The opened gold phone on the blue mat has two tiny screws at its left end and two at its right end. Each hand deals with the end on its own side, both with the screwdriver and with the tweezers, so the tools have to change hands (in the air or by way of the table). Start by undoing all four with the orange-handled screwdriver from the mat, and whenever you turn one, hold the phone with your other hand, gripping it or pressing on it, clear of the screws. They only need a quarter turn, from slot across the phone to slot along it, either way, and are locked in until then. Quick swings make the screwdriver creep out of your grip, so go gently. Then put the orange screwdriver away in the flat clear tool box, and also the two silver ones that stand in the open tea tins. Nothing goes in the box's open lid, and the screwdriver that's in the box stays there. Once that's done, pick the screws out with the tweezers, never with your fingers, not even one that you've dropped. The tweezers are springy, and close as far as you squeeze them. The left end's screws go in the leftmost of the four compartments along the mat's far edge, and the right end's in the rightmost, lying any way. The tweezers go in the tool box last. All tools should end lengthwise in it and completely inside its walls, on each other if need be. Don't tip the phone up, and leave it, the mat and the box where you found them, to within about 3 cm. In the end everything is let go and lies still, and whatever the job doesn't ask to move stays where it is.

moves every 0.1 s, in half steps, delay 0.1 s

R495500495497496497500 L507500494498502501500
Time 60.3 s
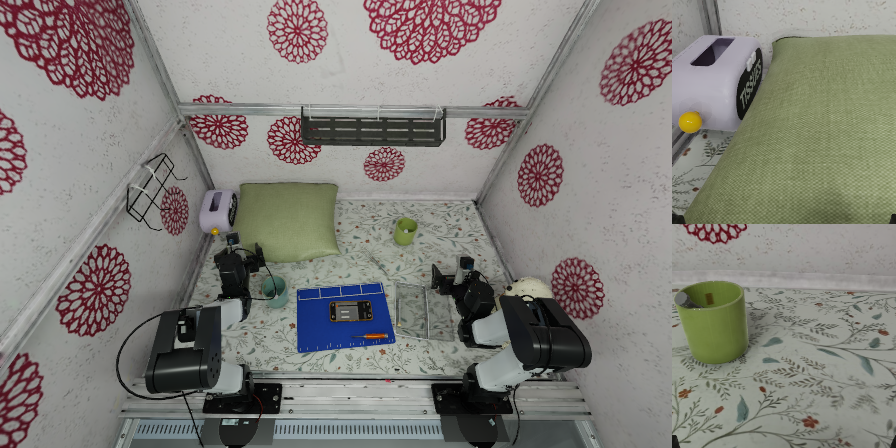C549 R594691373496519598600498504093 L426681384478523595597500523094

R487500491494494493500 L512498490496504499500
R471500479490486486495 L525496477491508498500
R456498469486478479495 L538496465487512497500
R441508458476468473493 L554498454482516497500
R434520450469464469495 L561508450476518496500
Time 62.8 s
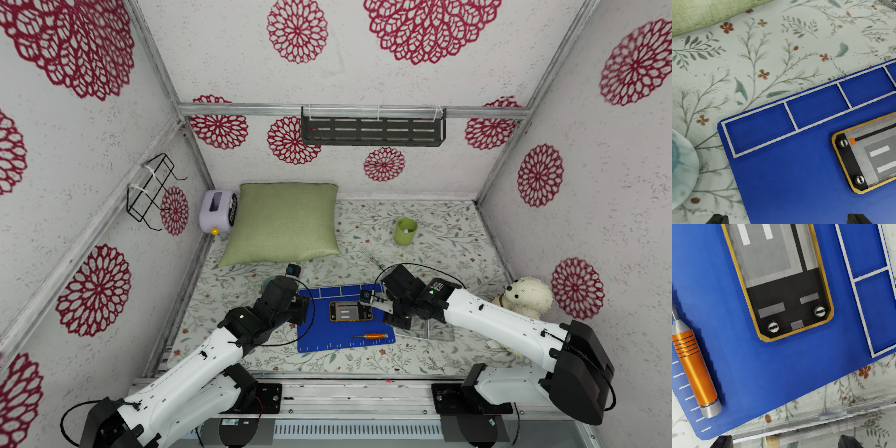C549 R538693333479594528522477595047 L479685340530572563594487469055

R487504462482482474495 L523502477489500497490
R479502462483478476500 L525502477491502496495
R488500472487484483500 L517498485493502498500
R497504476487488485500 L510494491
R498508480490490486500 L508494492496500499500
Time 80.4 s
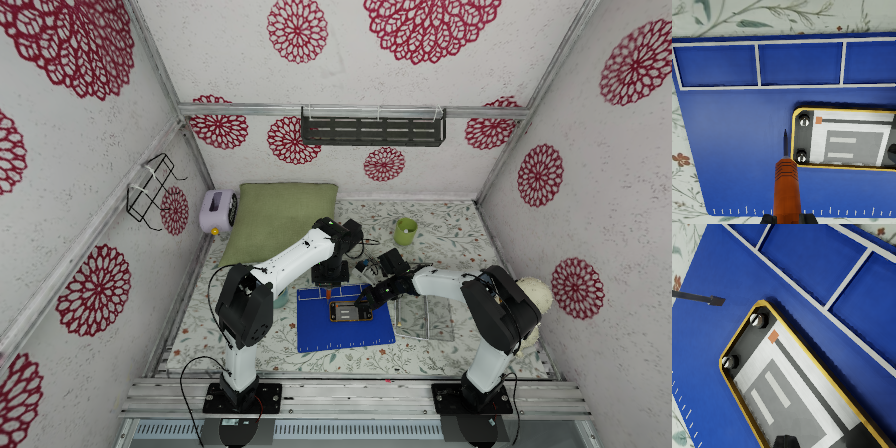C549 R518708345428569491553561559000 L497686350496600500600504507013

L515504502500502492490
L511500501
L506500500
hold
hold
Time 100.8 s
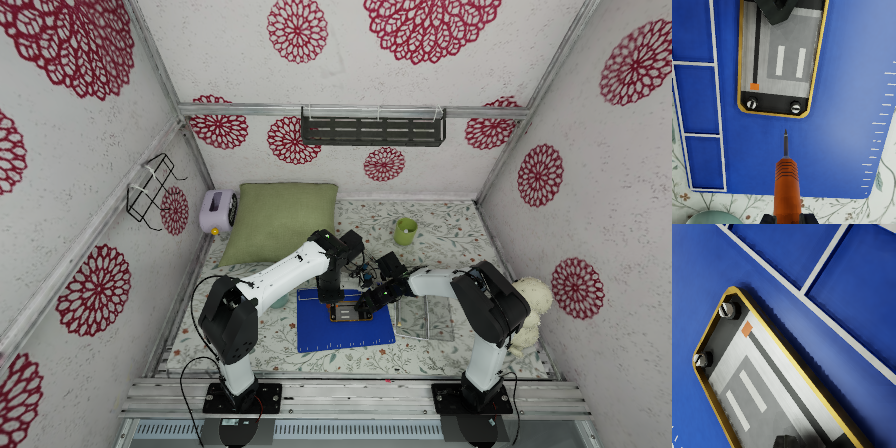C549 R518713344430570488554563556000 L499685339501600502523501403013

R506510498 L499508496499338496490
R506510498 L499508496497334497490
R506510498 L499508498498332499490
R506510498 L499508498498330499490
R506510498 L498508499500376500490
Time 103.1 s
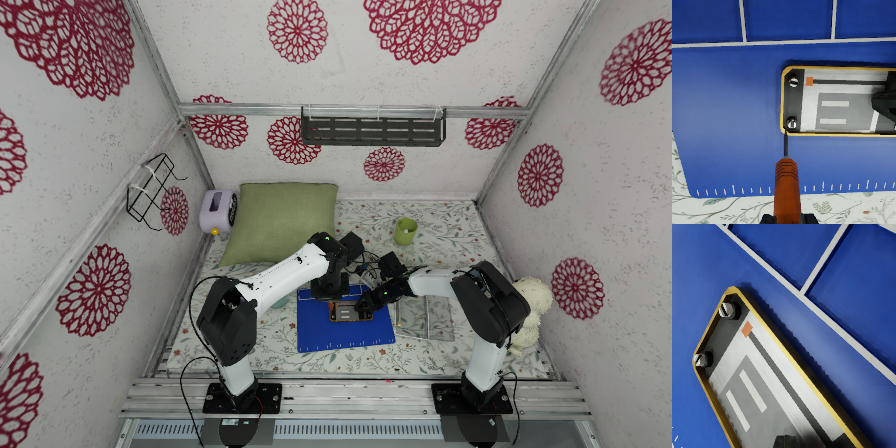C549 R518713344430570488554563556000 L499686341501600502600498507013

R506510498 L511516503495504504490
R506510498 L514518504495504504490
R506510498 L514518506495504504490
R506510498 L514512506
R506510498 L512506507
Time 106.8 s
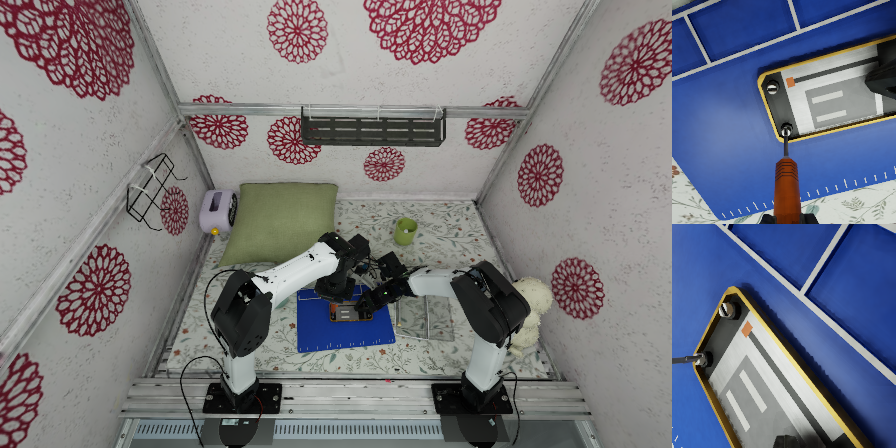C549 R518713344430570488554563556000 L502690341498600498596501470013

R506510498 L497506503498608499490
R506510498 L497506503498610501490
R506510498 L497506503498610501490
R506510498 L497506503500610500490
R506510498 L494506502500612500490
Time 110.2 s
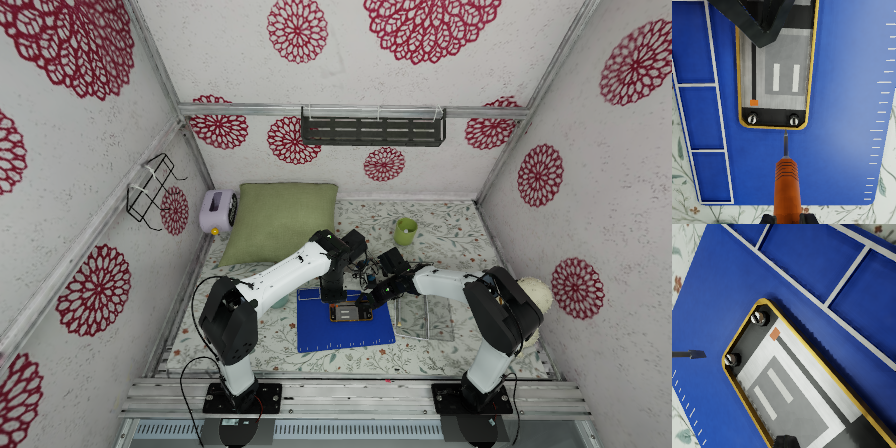C549 R518705345429570492554561558001 L502683339507600503509502400013

R519462470518516489505 L490426501504502449490
R530488458519522484500 L493436498501504446490
R538504456520528482506 L503460495501506444490
R536502467524532483505 L515474494502508439490
R533494478531534483507 L529504486503508437490
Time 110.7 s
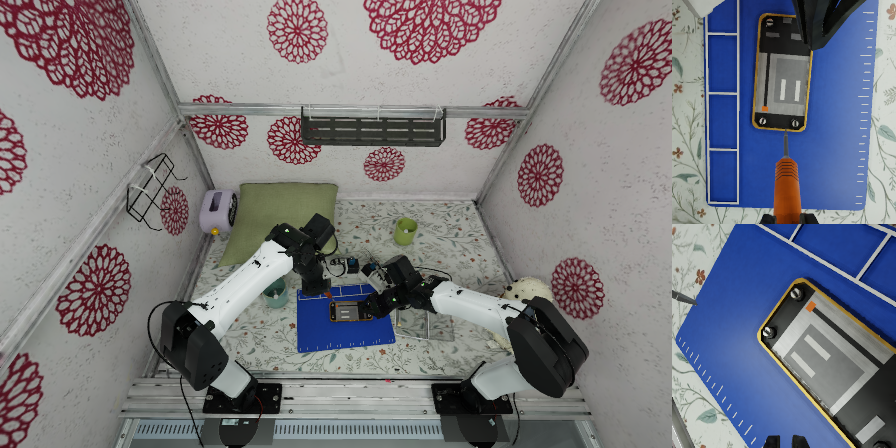C549 R521697336433574507561550561008 L496671339535593506513502401013

R533490483533534485505 L541522482505508436490
R533492485533536483506 L551538484508508433490
R537494485533538483500 L559542488512506430490
R541496484531540483506 L560538494514504430490
R548498485530542481505 L562528499514502430490
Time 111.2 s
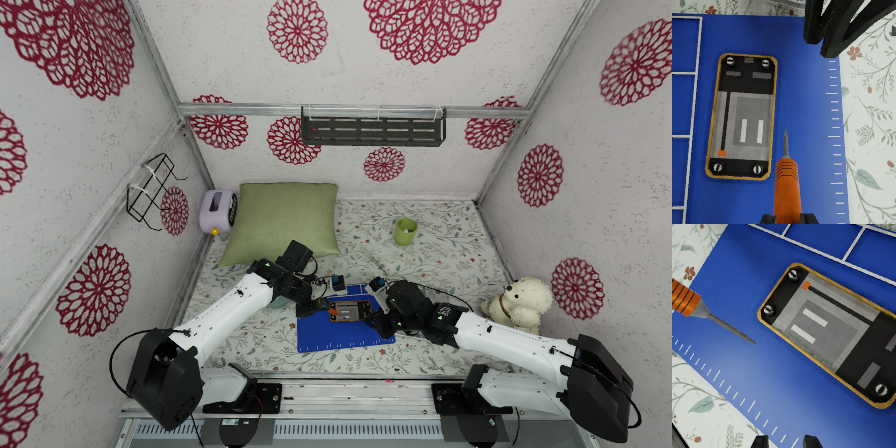C549 R525693327440574530572533561018 L498684330563578503510496401013

R551500484530542481507 L560516506516500431490
R554500485531544479505 L556508507517500433490
R558500486531544479506 L552500508516500439490
R559498488533546478500 L550492509517502441490
R561496489536548480506 L546486510517502448490
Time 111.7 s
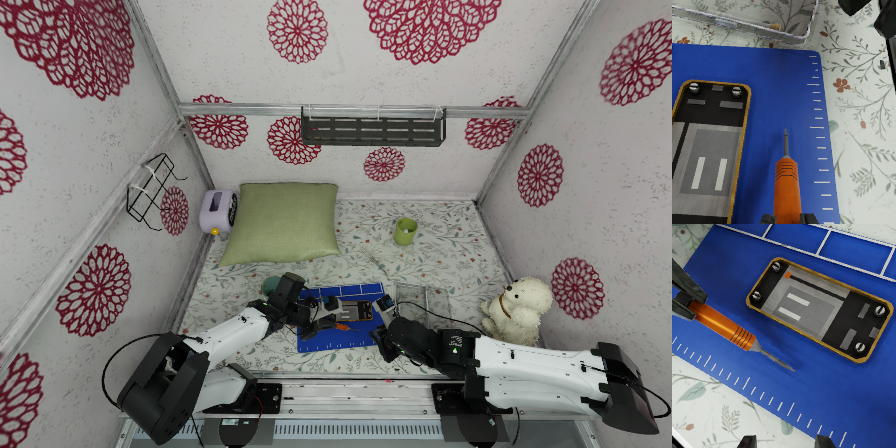C549 R529690317452571551582517555028 L503697325583556505511494401013

R562490491538548481505 L541490507516502452490
R559480494539548483507 L539486506517502456490
R553472498538546487505 L537482504517504458490
R544474509531536491500 L529472508516504467490
R543476511529532494500 L523476508515502473490
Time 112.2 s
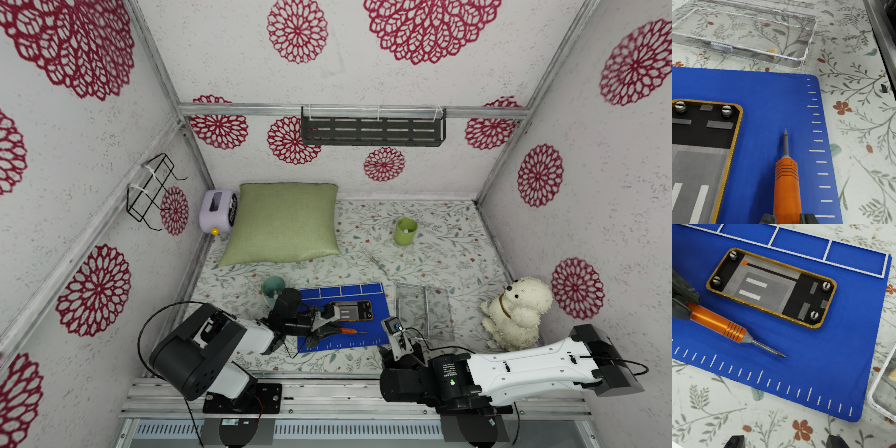C549 R535689309470566568591499541037 L507703324592538507511494401013

R538478510529528494500 L521480507513502478490
R528478505527522492500 L517490501509504481490
R523480508523518494505 L513494501508504485490
R522480513520514497505 L511490503511504487490
R520482513517510495500 L511494501509504489490
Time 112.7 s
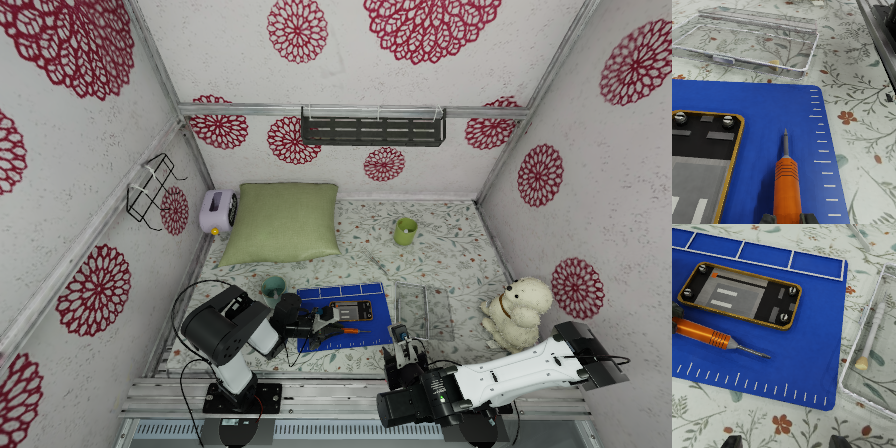C549 R538688308479561577595495530040 L509705325595531509511496401013

R515484510517508495500 L510496499506504490490
R511484511517506493500 L508498498504504491490
R507486510515504494500 L506502498502502493490
R508486512515502494500 L505500496
R506486513515502494500 L505500496
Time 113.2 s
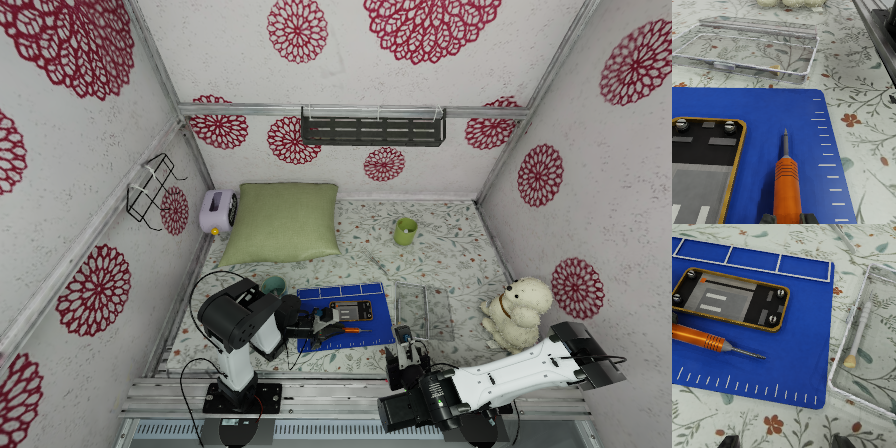C549 R540687307482559579596495526041 L509706325596528509510499400013

R505486511515502494500 L503498497
R505488509511502495500 L503498497
R504492507508500498500 L504498499
R504494505
hold
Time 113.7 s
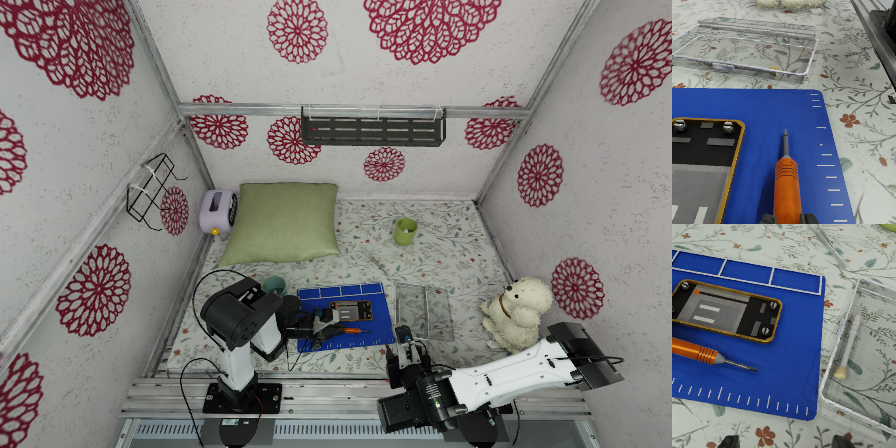C549 R540686309484555582596491525041 L509706325596527509510498400013

hold
hold
L500498500502500499530
L500500500500500500530
L500500500500500500523
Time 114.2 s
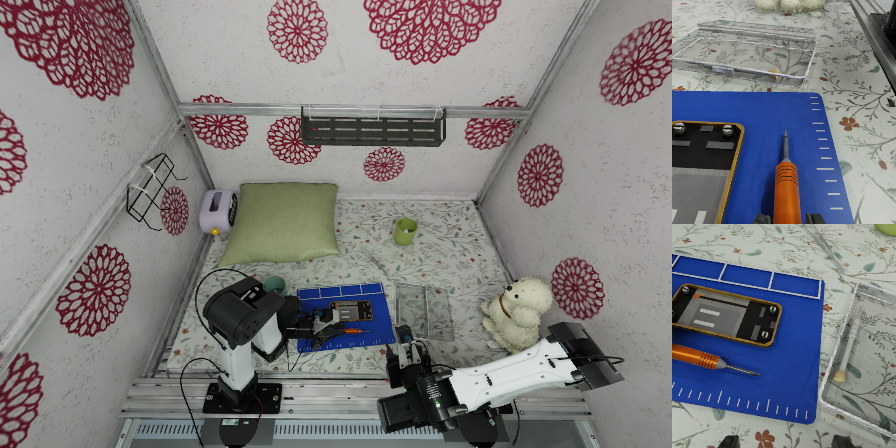C549 R540685309484554582596491525042 L510706325596526509509498400030

R502504499
R502504499
R502506499
R502506499
R502504499 L499494498
L499484498
L499466498499500502500
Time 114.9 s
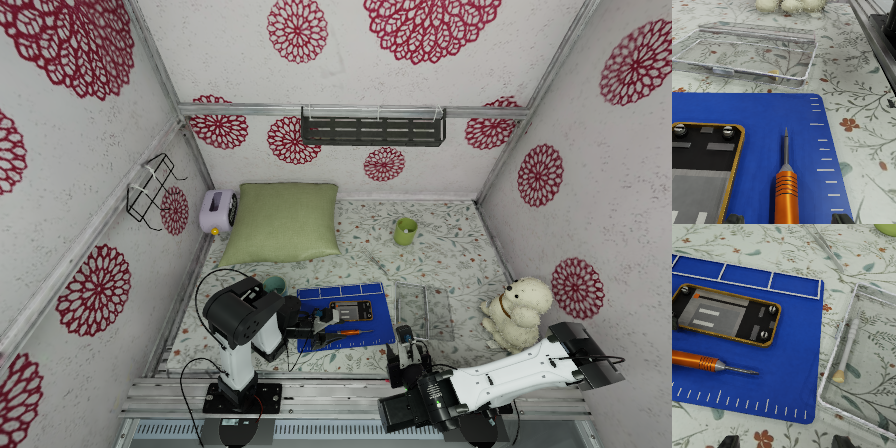C549 R541685309484554582596491525042 L510705325596526509509499400042

L500452500499500504500
L502460499497500513500
L502478499494500522500
L502504501489498536500
L498520501490496546500
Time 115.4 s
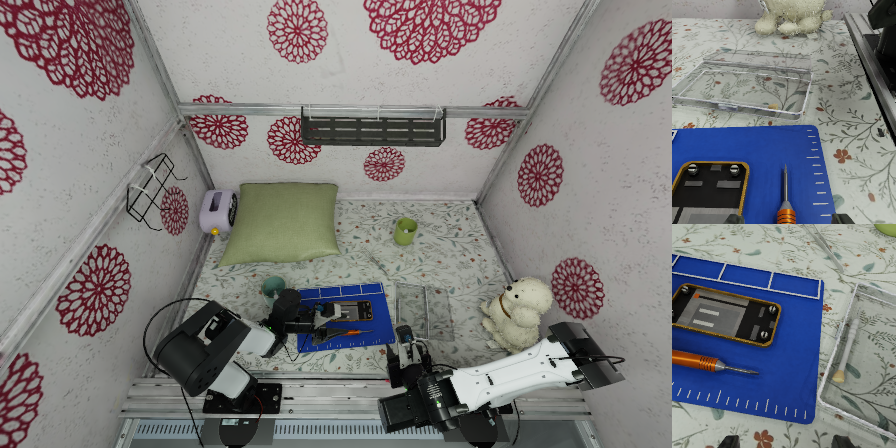C549 R541685309484554582596491525042 L511694325596527508508502400042

L496528499490494555500
L491530498491492558500
L489528499492492562500
L487524499493492564500
L484520502495492564500
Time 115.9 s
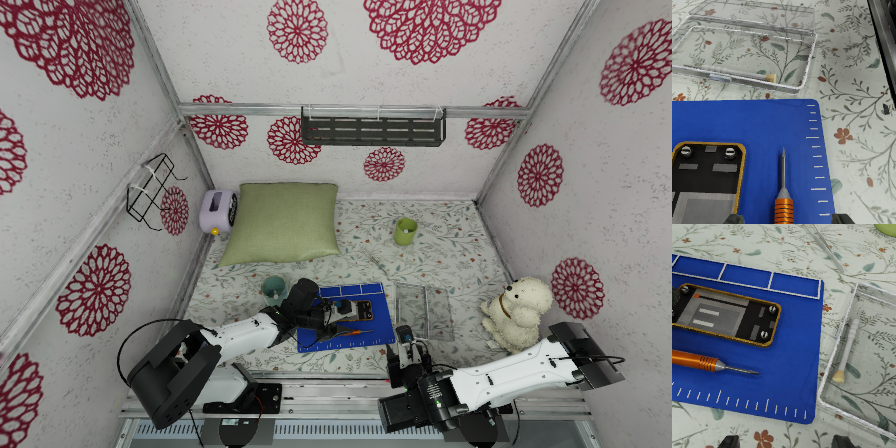C549 R541685309484554582596491525042 L514695325585552508509501400042

L482518501497492563500
L477520500495492566500
L477522498496494568500
L475516501497494565500
L473512501499494565500
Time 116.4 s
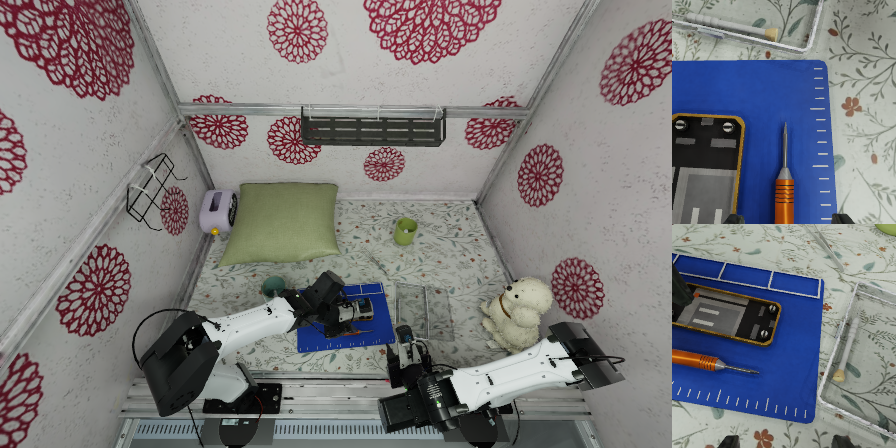C549 R541685309484554582596491525042 L517695325563577508510502401042

L473510499499494565500
L473506499499494565500
L471504500497492565500
L466502499497492565500
L464504498498492559500
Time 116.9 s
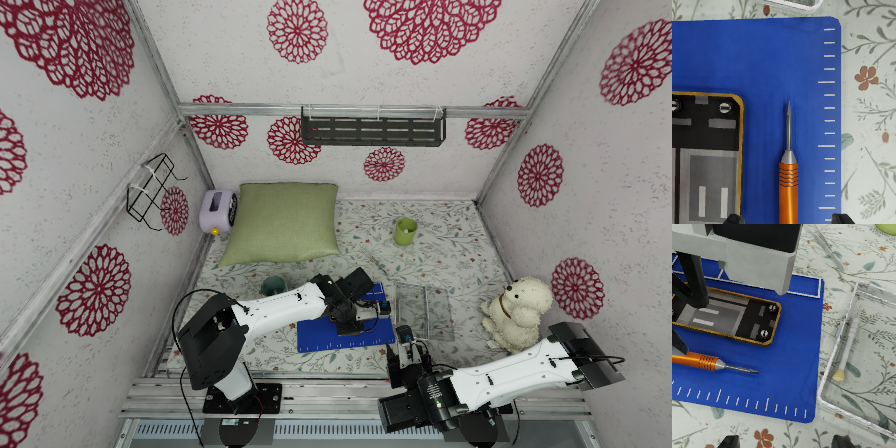C549 R541685309484555582596491525042 L520697326533594508509505401042

L462508496498492552500
L461510494499492542500
L463508496498494532500
L468502498500496521500
L475496501500496515500
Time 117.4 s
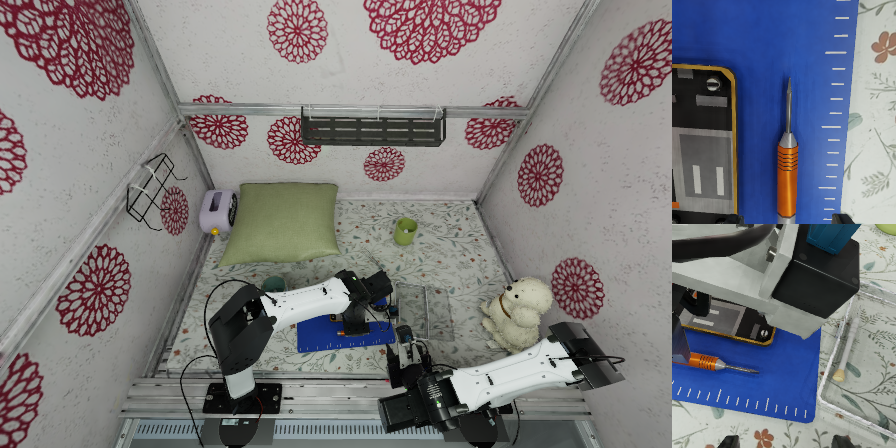C549 R541685309484555582596491525042 L518700325512599507510506401042

L482492501501496510500
L484490502501496510500
L486490502500498508500
L486490502500498508500
L487494499500498506500
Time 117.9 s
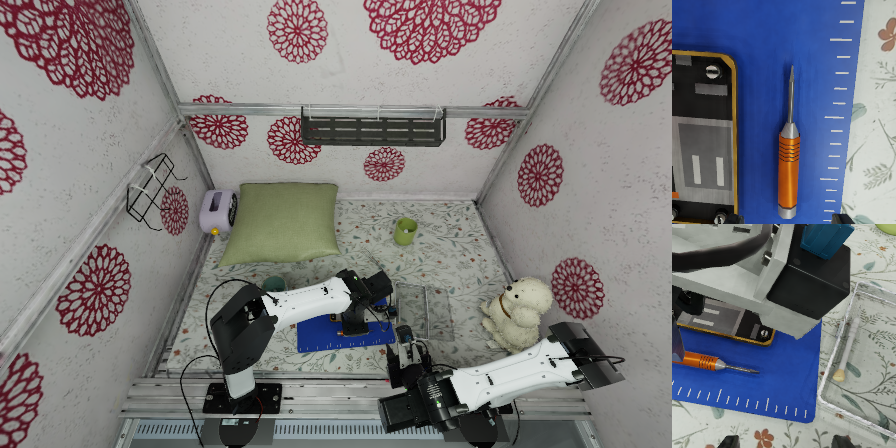C549 R541685309484555582596491525042 L517700325509599507510507401042

L489498499
L494498500
hold
hold
hold
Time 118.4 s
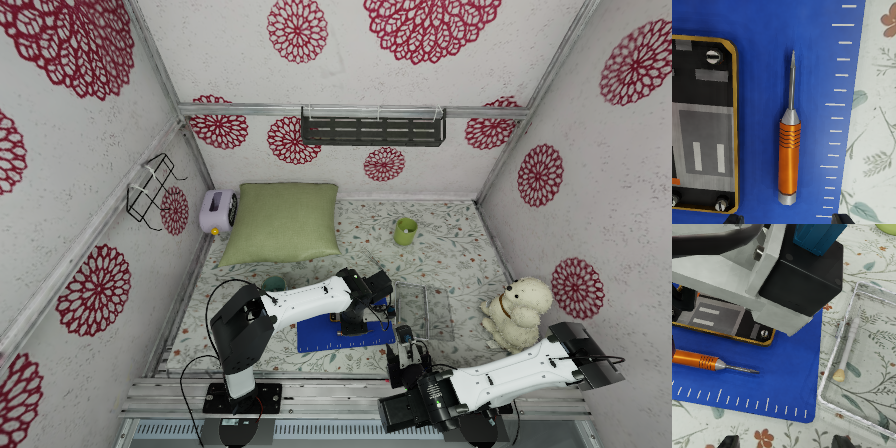C549 R541685309484555582596491525042 L516699325506600507511507401042

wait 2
L502508501501500502500
L502514501499500502500
L507528502496500507500
L511538501494500510500
L515550502493502512500
L513556501493502512500
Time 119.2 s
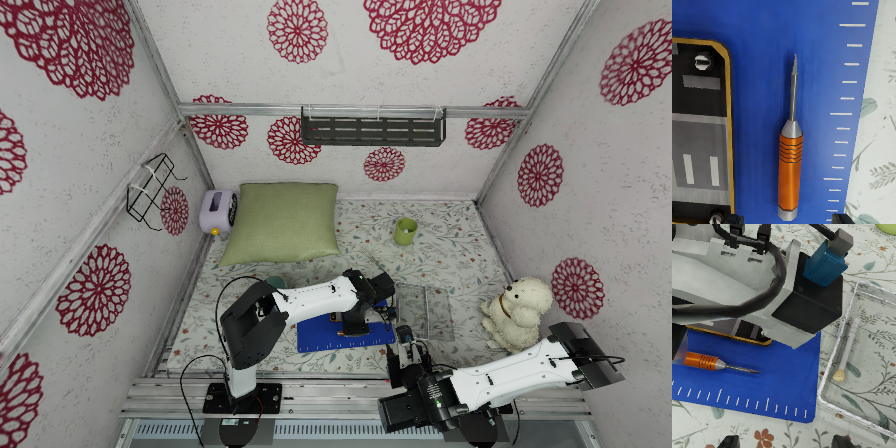C549 R541685309484555582596491525042 L516704326501600505511505401042

L514554498493502512500
L516550500493502512500
L517536501496502507500
L512526499
L503512497
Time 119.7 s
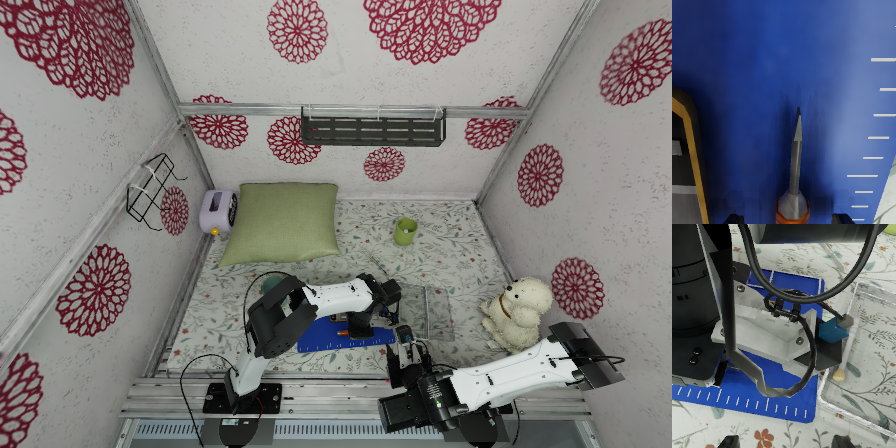C549 R541685309484555582596491525042 L519715326492600499510500401042

L505506496
L505504496
L505504496
L503506497
L503504497
L503504497500500500460
L501504498498500501460
L499504498499500502480
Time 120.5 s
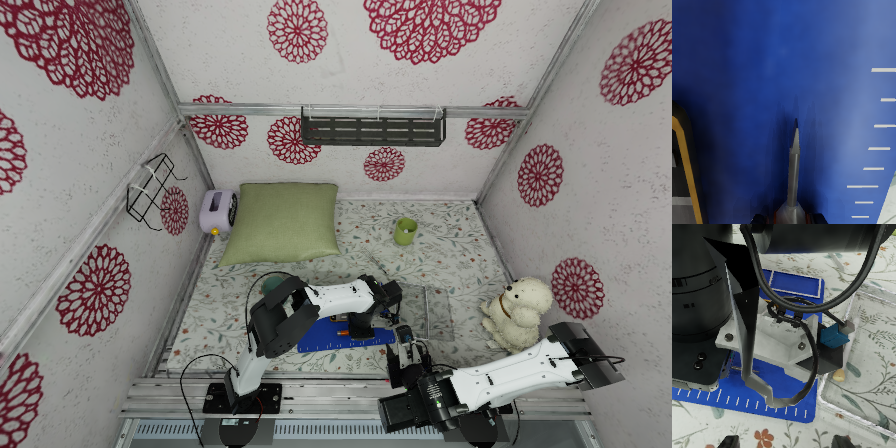C549 R541685309484555582596491525042 L519715326492600500510501401017

L498504501499500502488
L498504501499500502488
L498504501498500501488
L500496500
L498486501
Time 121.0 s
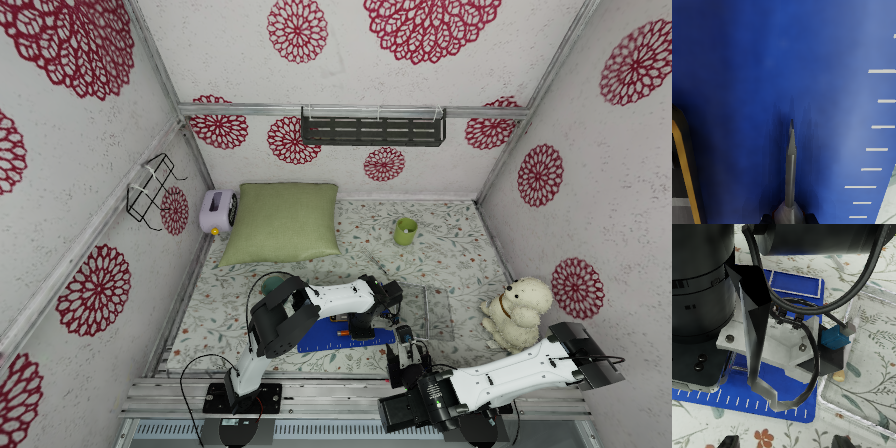C549 R541685309484555582596491525042 L519715326491600499510500401014

L498464501
L498440501
L498426501496492501490
L494422500492484502490
L489434499486472502490
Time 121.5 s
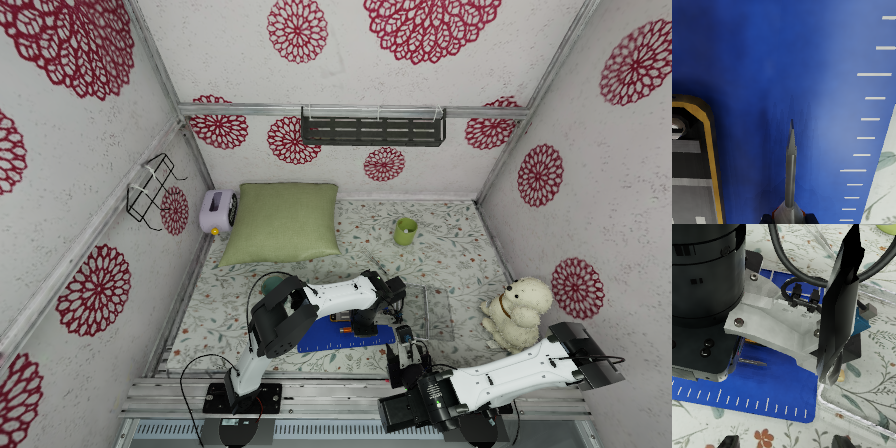C549 R541685309484555582596491525042 L521710327492600500511501401014

L484448496480462503490
L479466500474454505490
L479478500472450506490
R488500508501502498500 L481482497470448504490
R475498515503502497500 L482482497471446502490
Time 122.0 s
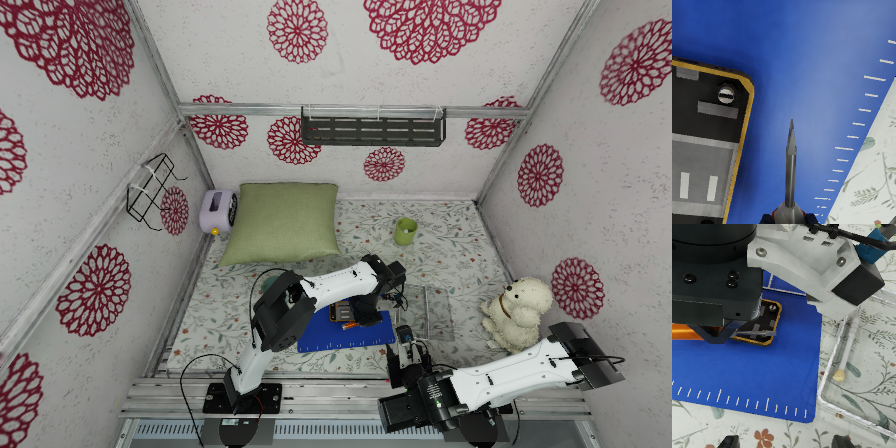C549 R540686309484555582596491525042 L522704329493599489533492406014

R449494527505504495500 L486480496471448502490
R427484537507504496500 L489480497473450501490
R422478534506502498500 L490482494477460500490
R419478537510502499500 L490482494479464500490
R418476540512502497500 L490480494479464500490
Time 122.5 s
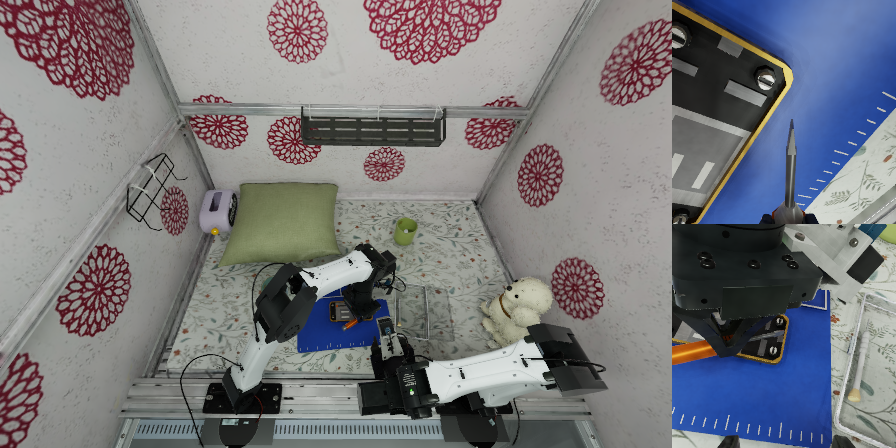C549 R532687314491554584597484521042 L521703332498597475558480421014

R411474546513504496500 L491482496479464500490
R408472549515504496500 L491482498477460500490
R407472547517506493500 L492480500475458501490
R425476537517506493500 L493480498479462500490
R442486516518508491500 L494480500477460498490
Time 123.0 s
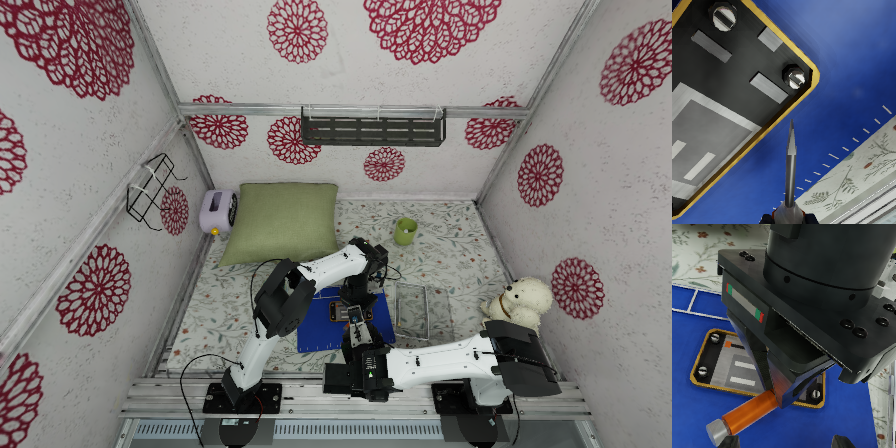C549 R516687322497551586596478516042 L520704334505594466573473438014

R462496496521510486500 L494480500475456499490
R480504481521512486500 L494480500473454499490
R494506471522512488500 L493484498475458501490
R510500470518510491500 L495484495477464500490
R511492478517508495500 L493484491481470499490
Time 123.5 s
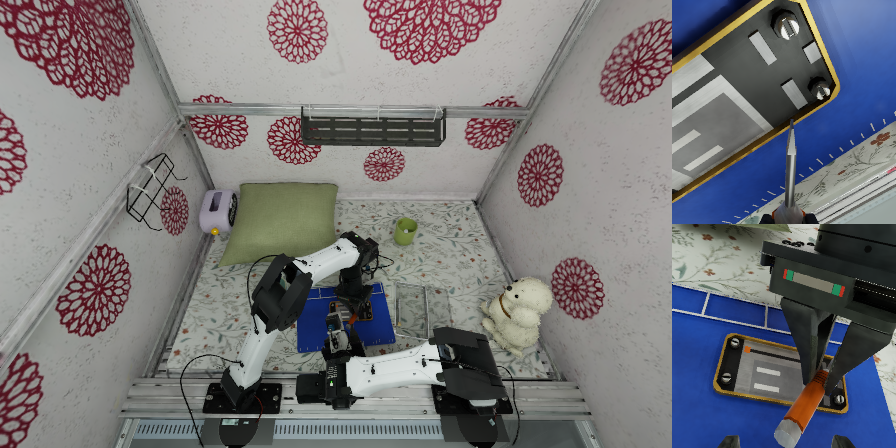C549 R509691320507544589594468509042 L519703336515590459586468460014

R509492489515508496500 L494486493481472499490
R507494494513506496500 L492488494481472499490
R503498497513506496500 L493488498483472499490
R504496499512502497500 L493488496485476498490
R499492504510500497500 L495488495487480497490
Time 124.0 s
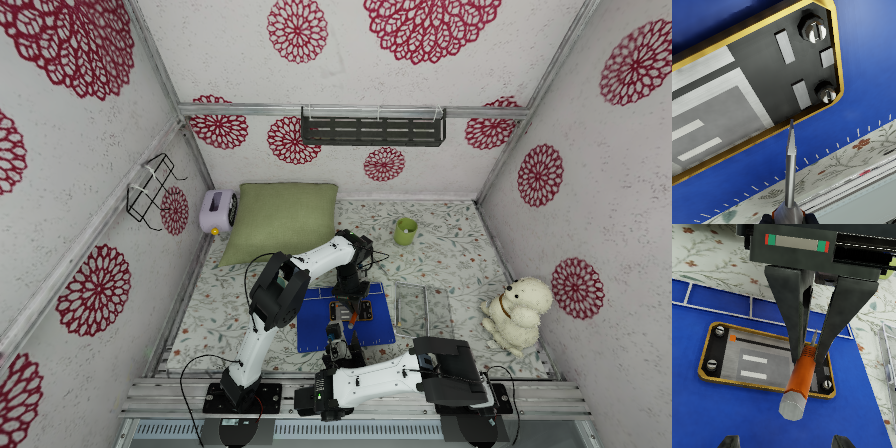C549 R510694318513539591593465502042 L519702337521587455591465477014

R498490509510500497500 L496486495487482497490
R499490511508498498500 L496486495489484497490
R498492509508498498500 L494486493491488498490
R497492505508498498500 L494488493493492498490
R500492506508498498500 L493486491493494498490
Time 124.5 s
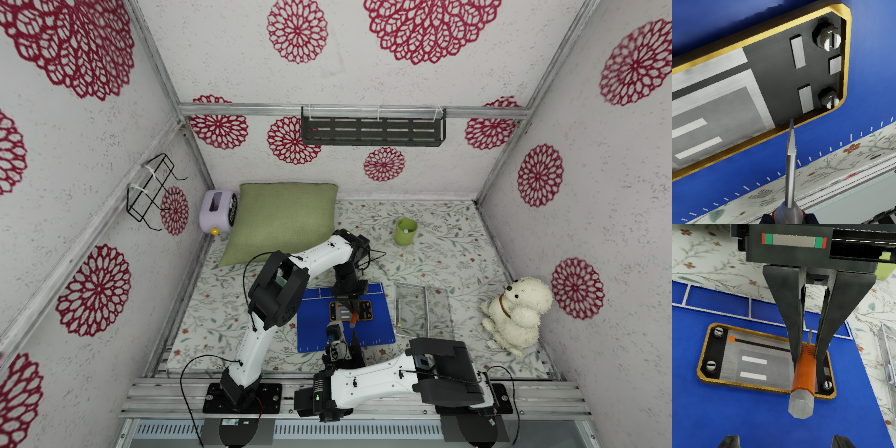C549 R510694318513538591594465501042 L519703338525585454592465485014

R500492506507498496500 L494486493495496497490
R499492504505498496500 L493486491495496497490
R501494504 L494486493495496497490
R501496504 L495486495
R501498504 L497484497
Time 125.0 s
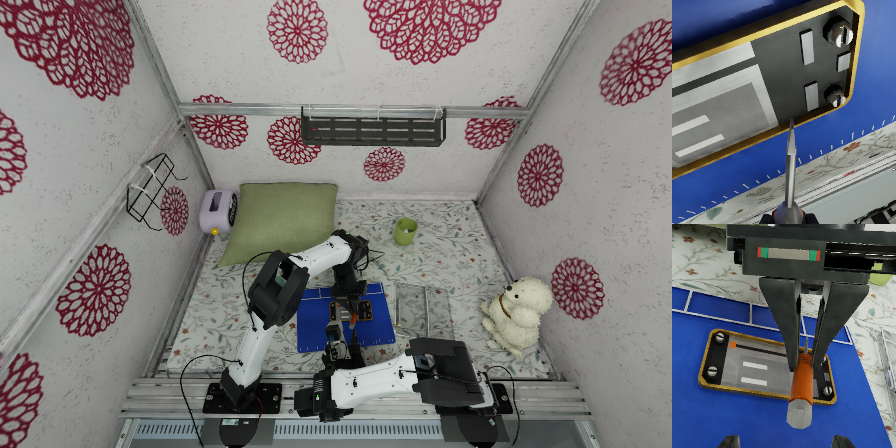C549 R510693318512536592594465501042 L518703337526584452593464488014

L497484497
L499486496
L499492496
hold
hold
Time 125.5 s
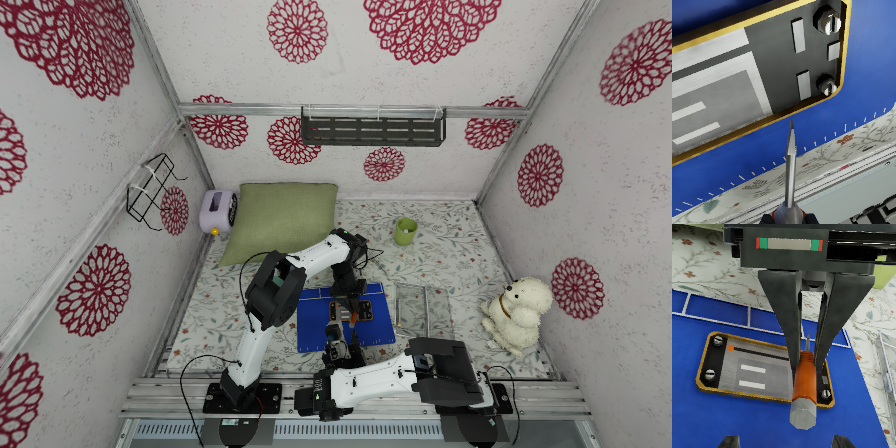C549 R510693319513536593593464501042 L518701337527583452592463488014

hold
R504502505500502500500
R505504509500504500500
R511508524499510498500
R515510531499512498500
R512508528499510498500
R508506523500508500500
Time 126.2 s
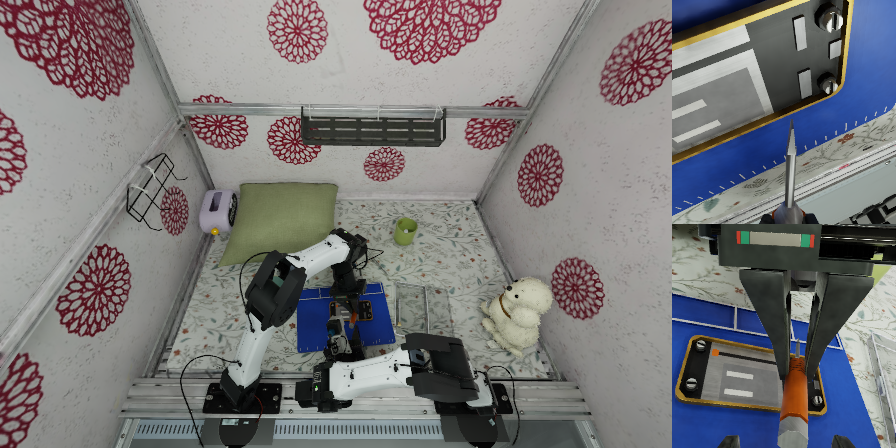C549 R512694323518535592592461497042 L518701337527583452592463489014

R505504517501506502500
R504506515501506502500
R502504516501506502500
R502504514501506502500
R500504515
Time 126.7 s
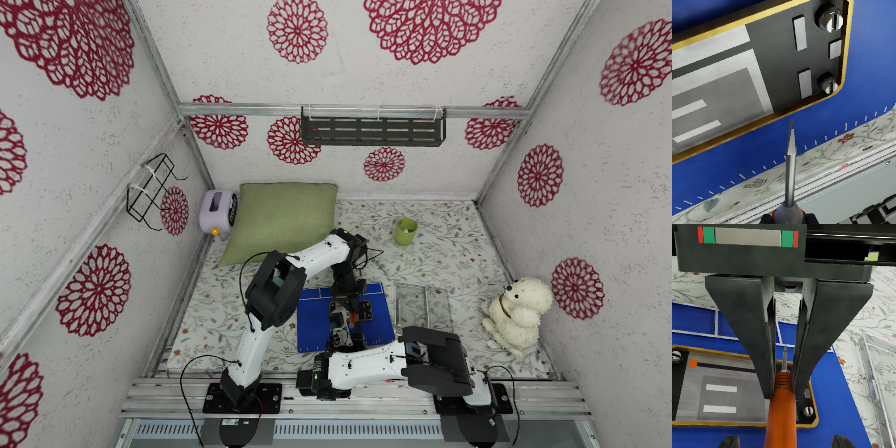C549 R515696327523535591591460492042 L518701337527583452592463489014

R500502515501506502500
R497500511
R495500505
R494498502
R494496500501500504460
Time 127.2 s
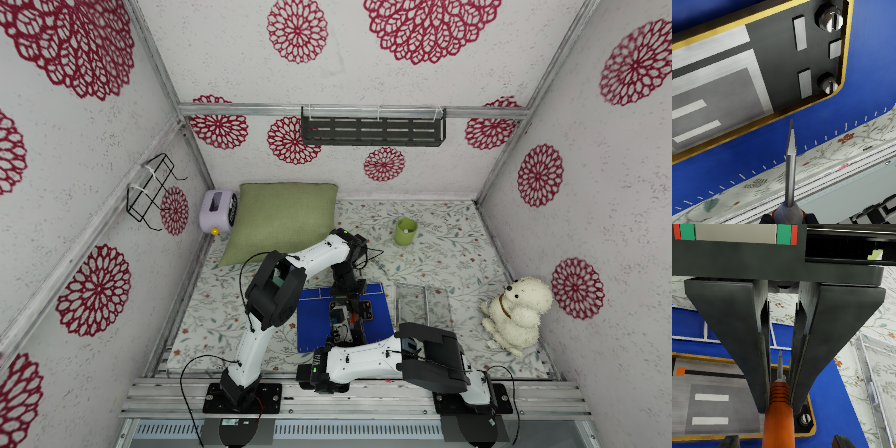C549 R516697329526534590591459489042 L518701337527583452592463489014

R494496500501500504460
R494496500501500504480
R496496499501500502487 L496502501
R498496499501500502487 L497502503
R498494499501500502487 L497502503
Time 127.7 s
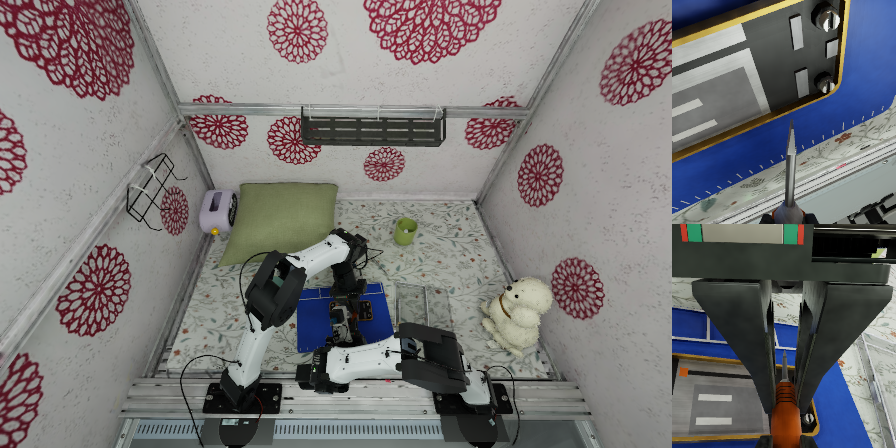C549 R515697329526535590591460489013 L518701337528583452592463489014

R498494499
R498494499
R500496500
R500496500
R500496500
R500496500
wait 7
L502502501502500499524
L502502501502500499524
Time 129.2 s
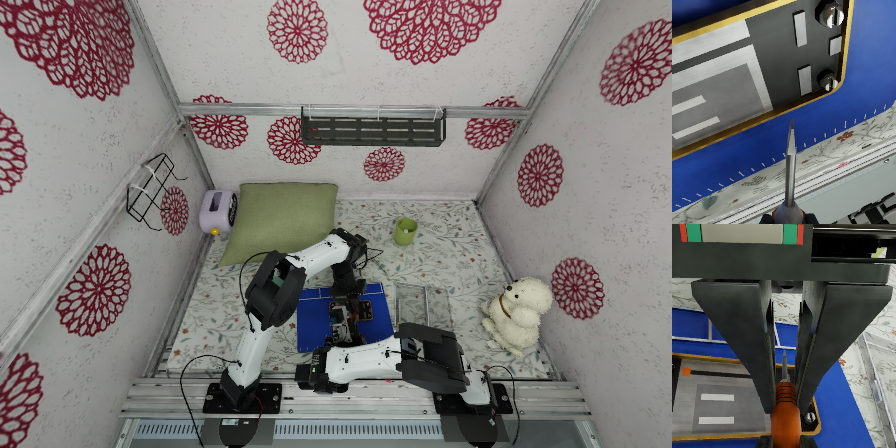C549 R515696329526535590591460489013 L518701337527583451592463489015

L502502501502500499519
R500504500
R499506498 L504498499
R498508499 L503498497
R499508498 L499488502
